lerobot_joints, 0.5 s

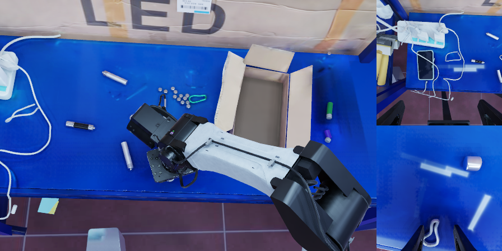R joints 50 110 71 -46 4 33, 240 -41 14, 11 2 -99, 28 -96 1, 39. L joints 12 77 97 -84 5 11, 274 353 296, 44 0 -90, 0 -100 0, 95. Camera 0 -1 853, 37 -9 -92, -3 -100 8
{"right_j1.pos": 50.1, "right_j2.pos": 110.0, "right_j3.pos": 70.7, "right_j4.pos": -45.7, "right_j5.pos": 4.4, "right_j6.pos": 33.3, "right_grip.pos": 42, "left_j1.pos": 12.5, "left_j2.pos": 77.3, "left_j3.pos": 96.9, "left_j4.pos": -84.1, "left_j5.pos": 5.5, "left_j6.pos": 10.7, "left_grip.pos": 100}

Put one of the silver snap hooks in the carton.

{"right_j1.pos": 50.1, "right_j2.pos": 110.0, "right_j3.pos": 70.7, "right_j4.pos": -45.6, "right_j5.pos": 4.4, "right_j6.pos": 33.3, "right_grip.pos": 0, "left_j1.pos": 12.5, "left_j2.pos": 77.3, "left_j3.pos": 96.9, "left_j4.pos": -84.1, "left_j5.pos": 5.5, "left_j6.pos": 10.7, "left_grip.pos": 100}
